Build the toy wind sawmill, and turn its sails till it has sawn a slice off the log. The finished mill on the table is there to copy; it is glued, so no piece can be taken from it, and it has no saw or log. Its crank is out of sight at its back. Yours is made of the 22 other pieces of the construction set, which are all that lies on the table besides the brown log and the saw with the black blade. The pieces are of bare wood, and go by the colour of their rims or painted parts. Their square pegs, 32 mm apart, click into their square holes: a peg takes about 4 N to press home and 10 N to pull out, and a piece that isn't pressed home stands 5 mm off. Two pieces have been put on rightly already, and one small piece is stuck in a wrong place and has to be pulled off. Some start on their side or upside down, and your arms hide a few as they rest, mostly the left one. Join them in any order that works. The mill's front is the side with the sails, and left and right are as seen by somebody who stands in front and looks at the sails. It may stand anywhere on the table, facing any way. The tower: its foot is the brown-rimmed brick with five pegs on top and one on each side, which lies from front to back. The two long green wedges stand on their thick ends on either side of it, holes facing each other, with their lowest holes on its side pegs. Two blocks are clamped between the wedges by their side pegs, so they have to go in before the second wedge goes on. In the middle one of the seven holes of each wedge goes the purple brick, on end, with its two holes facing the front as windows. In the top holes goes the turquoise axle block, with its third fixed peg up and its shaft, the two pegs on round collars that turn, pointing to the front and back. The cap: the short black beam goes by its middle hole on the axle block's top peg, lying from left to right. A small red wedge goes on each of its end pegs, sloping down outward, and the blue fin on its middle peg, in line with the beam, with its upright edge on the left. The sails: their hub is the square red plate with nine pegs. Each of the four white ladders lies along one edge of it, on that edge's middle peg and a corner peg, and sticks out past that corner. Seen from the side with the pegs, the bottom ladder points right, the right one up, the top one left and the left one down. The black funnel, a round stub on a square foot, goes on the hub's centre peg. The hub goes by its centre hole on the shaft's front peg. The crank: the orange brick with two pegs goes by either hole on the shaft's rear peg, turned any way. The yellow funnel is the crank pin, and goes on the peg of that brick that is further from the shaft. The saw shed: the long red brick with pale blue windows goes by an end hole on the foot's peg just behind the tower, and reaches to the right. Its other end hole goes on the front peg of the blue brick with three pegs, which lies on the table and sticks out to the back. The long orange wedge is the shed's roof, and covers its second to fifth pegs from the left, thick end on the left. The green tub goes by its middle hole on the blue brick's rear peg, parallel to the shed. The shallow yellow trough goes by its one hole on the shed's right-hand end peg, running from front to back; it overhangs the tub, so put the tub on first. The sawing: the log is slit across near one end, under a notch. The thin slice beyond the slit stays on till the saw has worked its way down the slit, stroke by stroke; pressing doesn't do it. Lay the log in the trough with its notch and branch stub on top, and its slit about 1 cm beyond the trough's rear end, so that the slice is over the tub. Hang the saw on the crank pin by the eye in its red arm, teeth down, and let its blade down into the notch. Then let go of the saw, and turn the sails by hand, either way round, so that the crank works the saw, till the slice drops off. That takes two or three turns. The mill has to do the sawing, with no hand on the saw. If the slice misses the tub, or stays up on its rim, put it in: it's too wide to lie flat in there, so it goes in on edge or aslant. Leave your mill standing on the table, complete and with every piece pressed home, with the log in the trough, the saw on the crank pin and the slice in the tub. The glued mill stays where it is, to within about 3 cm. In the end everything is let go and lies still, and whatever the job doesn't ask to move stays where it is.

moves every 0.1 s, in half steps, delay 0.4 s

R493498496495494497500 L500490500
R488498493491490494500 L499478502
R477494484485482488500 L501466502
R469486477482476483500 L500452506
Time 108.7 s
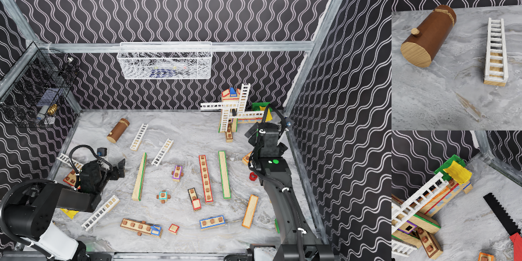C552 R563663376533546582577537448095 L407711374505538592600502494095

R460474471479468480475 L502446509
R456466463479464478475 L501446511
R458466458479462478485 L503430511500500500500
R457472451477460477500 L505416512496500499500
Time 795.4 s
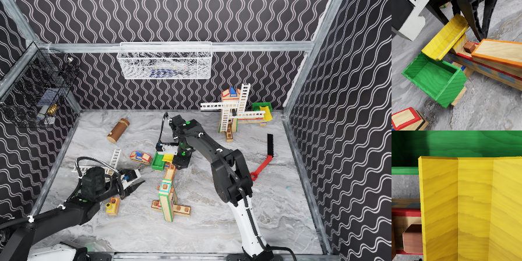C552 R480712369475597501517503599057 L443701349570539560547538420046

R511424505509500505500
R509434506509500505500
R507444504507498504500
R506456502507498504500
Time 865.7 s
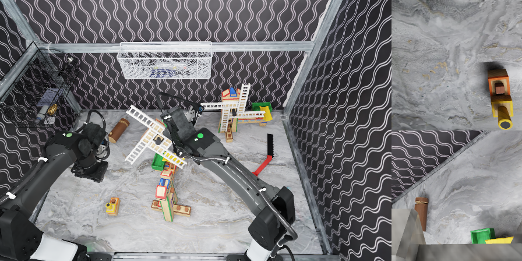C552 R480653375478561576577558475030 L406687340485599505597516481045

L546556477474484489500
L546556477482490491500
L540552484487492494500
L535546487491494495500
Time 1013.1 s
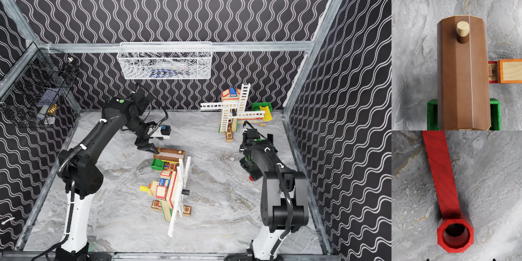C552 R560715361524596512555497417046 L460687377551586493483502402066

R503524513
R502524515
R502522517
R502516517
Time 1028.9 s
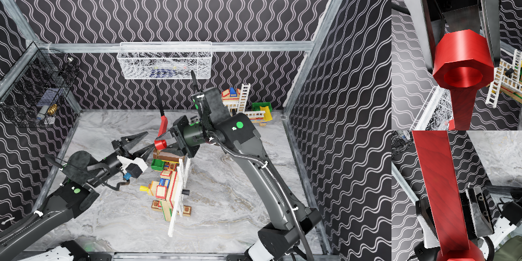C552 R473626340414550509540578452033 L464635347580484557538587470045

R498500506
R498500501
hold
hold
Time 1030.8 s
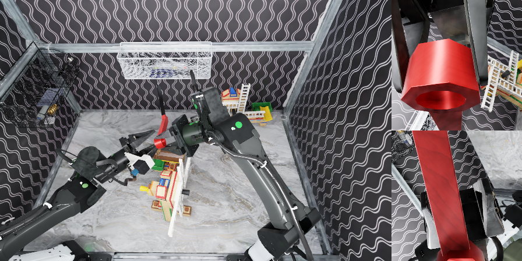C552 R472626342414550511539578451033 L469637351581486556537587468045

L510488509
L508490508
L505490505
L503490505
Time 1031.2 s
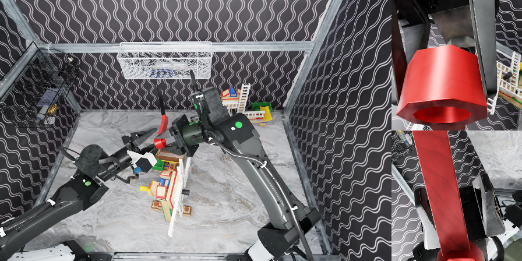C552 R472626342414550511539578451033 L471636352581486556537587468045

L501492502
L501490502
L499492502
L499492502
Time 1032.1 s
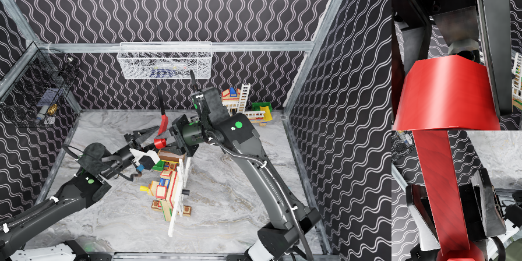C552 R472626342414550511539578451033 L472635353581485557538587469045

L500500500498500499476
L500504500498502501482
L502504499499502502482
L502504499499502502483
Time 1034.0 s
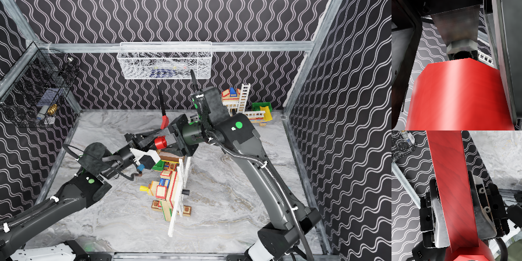C552 R472626342414549511539579452045 L472635353581485557538587469019

R522496496
R524494496
R524494496
R524494494
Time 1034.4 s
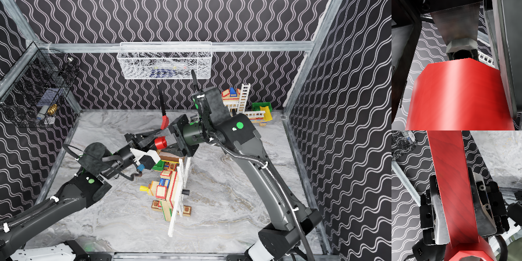C552 R472625341413549511538579452045 L472635353581485557538587469019

R522494494
R522494494
R523496492
R523498490497498495500
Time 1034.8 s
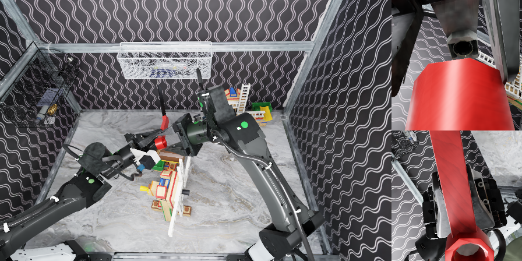C552 R475624341413548511538579452045 L472635353581485557538587469019

R529496491497498495500
R535490493
R528496495
R516506496496498493500
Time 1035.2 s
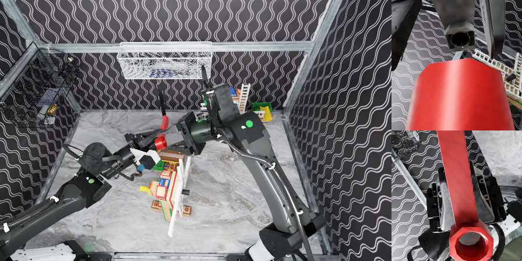C552 R477622341413548511537580452045 L472635353581485557538587469019

R505518497494498492500
R502522501494498492500
R501520502493498494500
R501520502493498494500
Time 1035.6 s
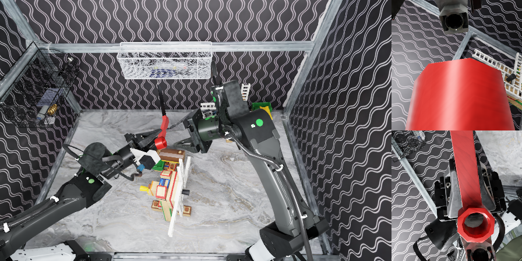C552 R481618340412546513536581454045 L472635353581485557538587469019

R501518504493500494500
R501514504495500495500
R501508504
hold
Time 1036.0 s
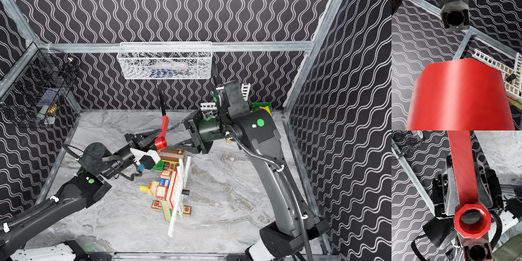C552 R482618339413547512537580454045 L472635353581485557538587469019

hold
hold
hold
hold
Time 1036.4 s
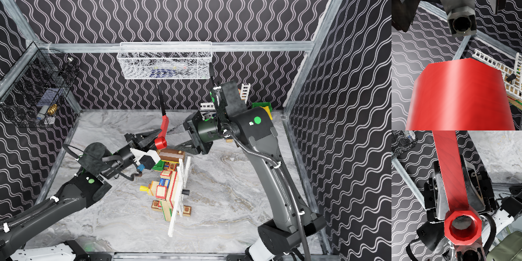C552 R482621340414549509540578452045 L472635353581485557538587469019

hold
R503502503508500502500 L492522506500500506490
R507504504515498504500 L484544514502502515490
R512508501526494505500 L474570520504504524490
R514504495533492507500 L469590523504506530490
R512496493537490508500 L475590516504508530490
R513494491541488509500 L475590510505512528490
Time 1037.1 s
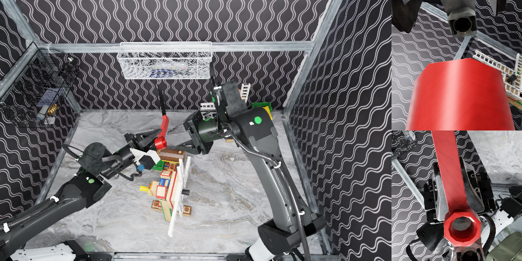C552 R482621340414550510540578452045 L472635353581485556538588470019

R513494491543488509500 L470588504505514528490
R511496490539488508500 L470578502505514526490
R511494489541486509500 L468578498506514524490
R512492487545486508500 L467582491504516524490
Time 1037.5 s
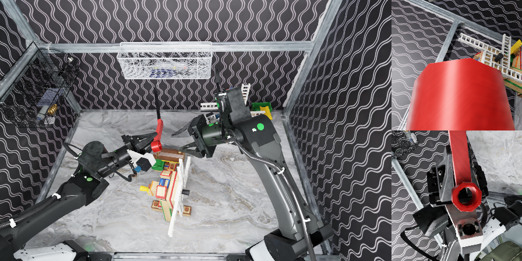C552 R485624340413548514540583462045 L466646358583494556527592471019

R512494487542486507500 L470580490503516521490
R513494483542486505500 L464582486501518519490
R513490481544484506500 L461580481502518517490
R513494483540486505500 L462574479502518515490
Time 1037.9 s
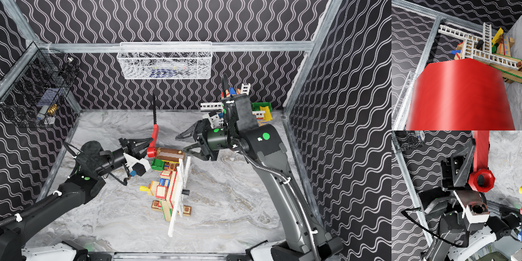C552 R488625339412544518540589478045 L460657359585502552515595473019

R514492479543486503500 L462572473503520513490
R516492477545484504500 L459570466503522511490
R512492478539486502500 L465560468502520509490
R513496481541486501500 L463560459502520507490
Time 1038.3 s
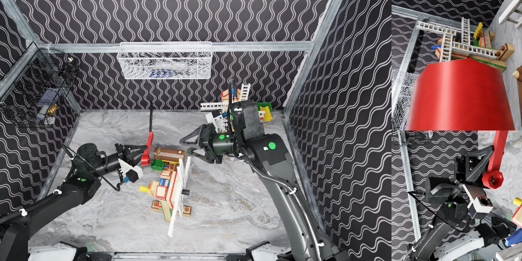C552 R491626337411540522540592496045 L452668359587509548505596473019

R513500483546484500500 L463560453503522503490
R509504488537488502500 L470550459501518502490
R507514496541486501500 L469550452501520498490
R503524503545486502500 L467546444503522495490
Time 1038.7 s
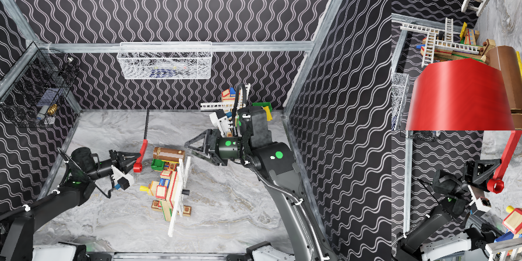C552 R494625335410537525540591511045 L446676357589512544499597474019

R503520505537488502500 L472542449501520496490
R501534513541488501500 L503528457499516496490
R501542521549488501500 L536510466501514496490
R502566525549488501500 L534510472497510497490
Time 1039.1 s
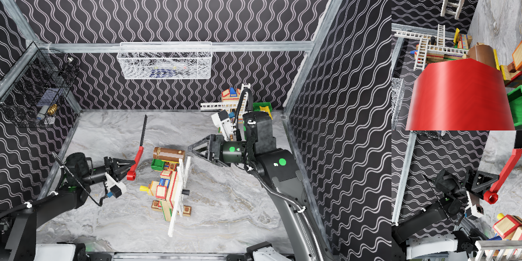C552 R496627334410533527541586530045 L439684352591512539496597478019

R501570527549488501500 L521510483492506498490
R497536518543490503500 L503510495490500497490
R497532512543490503500 L501512496488498499490
R497536510545490504500 L499514496488498499490
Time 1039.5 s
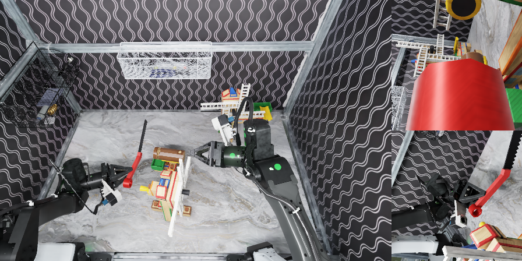C552 R497636336409531529541579545045 L438687347594510533496598482019

R500560506543490503500 L499516496486498498490
R503574505539492502500 L499516496488500499490
R500544500534492503500 L501512496490500499490
R499540496536492504500 L501508496494500500490
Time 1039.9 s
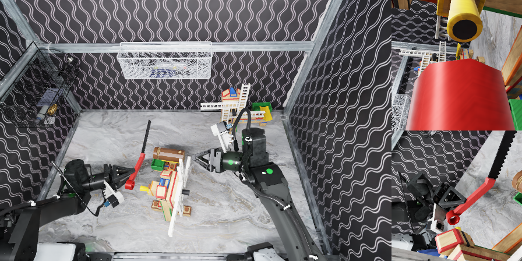C552 R498648340409527532541571557045 L440686347594509532497599484019

R500540492537492502500 L501506498
R501546488531492502500
R502544484527494501500
R500532484528494503500
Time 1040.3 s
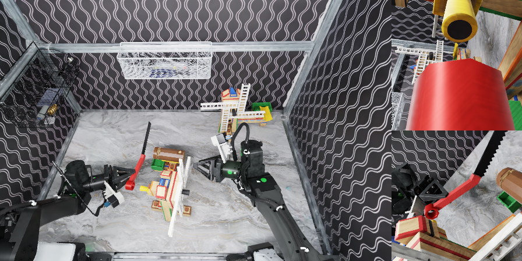C552 R499661341409525533541563566045 L440687346594509532497598480019

R501530482524494502500
R501524482522494504500
R500512485518494503500
R500510485516494502500
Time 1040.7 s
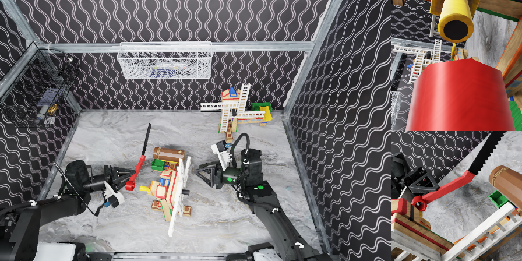C552 R499670340409522534541556573045 L440688346594510532497597478019

R500512485512494503500
R500516484510496503500
R499520481508496502500
R499520481508496502500
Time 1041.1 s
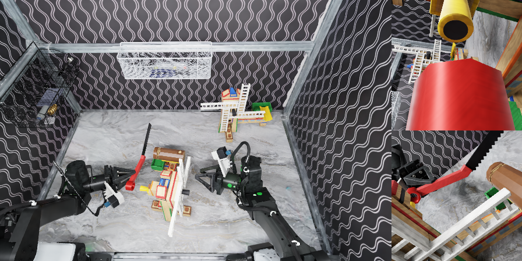C552 R500675339408520535540551576045 L440688346594510532497597478019

R501518482508496502500
R500512485506496502500
R499506487504496501500
R497502489503496503500
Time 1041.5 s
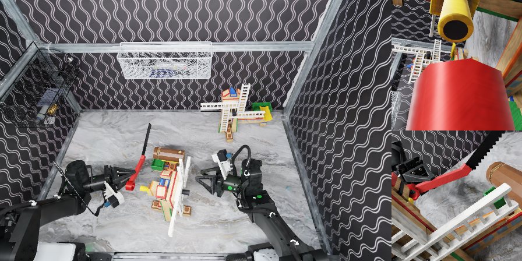C552 R500677338408518535540547579045 L440688346594510532497597478019

R497504489
R497504487
R497508487
R499506489
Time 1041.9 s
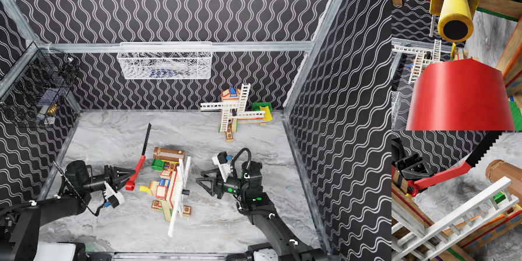C552 R501678337408517536540546580045 L440688346594510532497597478019

R498500493
R499498496
hold
hold
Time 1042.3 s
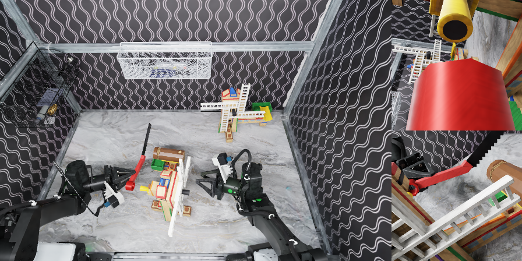C552 R500679336408517535539545580045 L440688346594510532497598478019

hold
hold
hold
hold
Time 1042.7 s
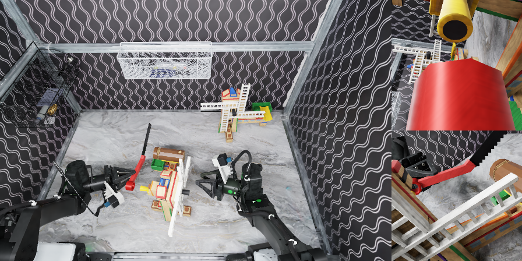C552 R500679336407516534538545581045 L440688346594510532497598478019

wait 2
L507498498
L513496497500498500490
L511496497
L514494495
L512490495
L512490493
L512490495
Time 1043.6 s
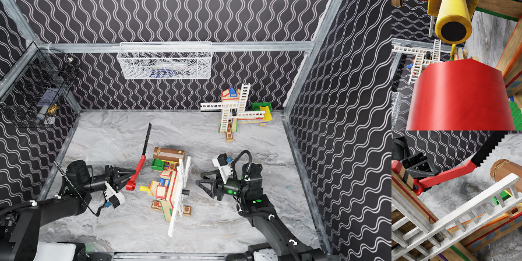C552 R500679335407516534538545581045 L441688346594511532496598478019

L511494497
L511494497
L509494496
L507494498
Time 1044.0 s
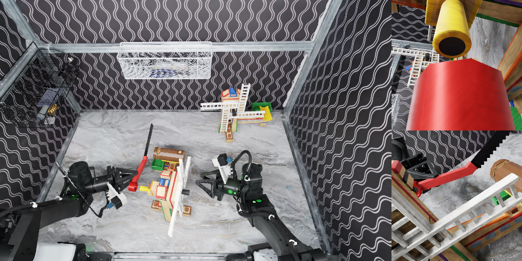C552 R500679335407516534538545581045 L442688345594511532496598478019

L505494497
L503494497
L502494499
L502494499
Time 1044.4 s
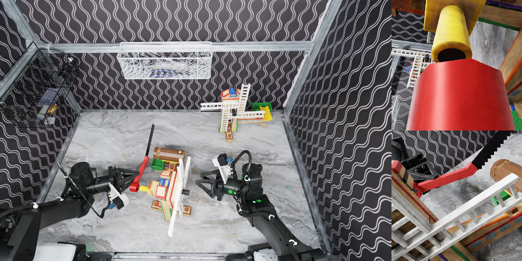C552 R500679335407516534538545581045 L444688345594511532496598478019

L502492499
L502494499
L501494498
hold
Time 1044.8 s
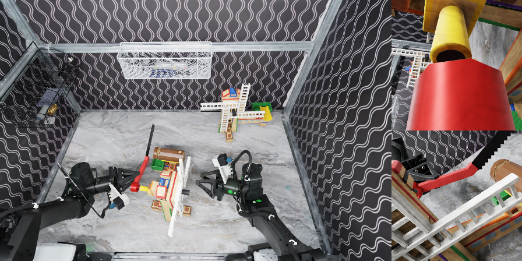C552 R500679335407516534538545581045 L444688345594511533496598478019

hold
hold
hold
hold
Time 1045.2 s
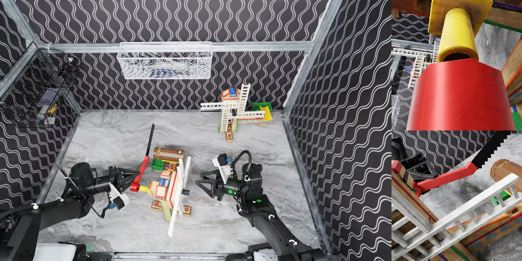C552 R500679335407516534538545581045 L444687345594510533497598478019

L502502499
L504500499
L507500498
L506498500
L508498500
L508498500
L508498500
